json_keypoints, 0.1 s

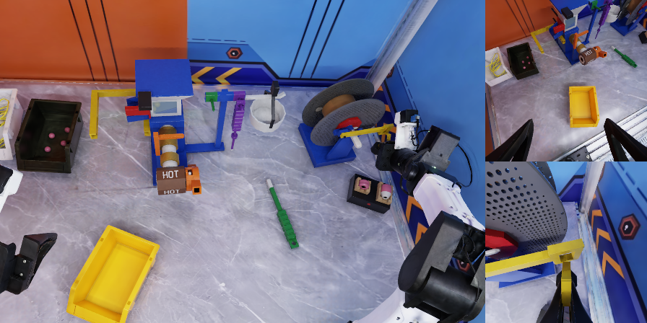R 466 -508 123, 78 -5 -62, -7 -100 0, 7. L 197 220 340, 62 -29 -73, -43 -90 0, 86. Camera 6 2 847, 50 -16 -85, -9 -99 14
{"right": {"points": [372.9, -501.7, 197.6, 467.3, -494.4, 122.7, 465.5, -521.2, 122.6]}, "left": {"points": [123.1, 255.0, 427.4, 174.8, 172.0, 340.1, 219.7, 267.6, 339.6]}}

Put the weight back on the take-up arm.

{"right": {"points": [374.2, -500.7, 197.7, 467.7, -497.6, 121.9, 466.2, -517.6, 121.8]}, "left": {"points": [123.1, 255.0, 427.4, 174.7, 171.9, 340.1, 219.7, 267.6, 339.6]}}
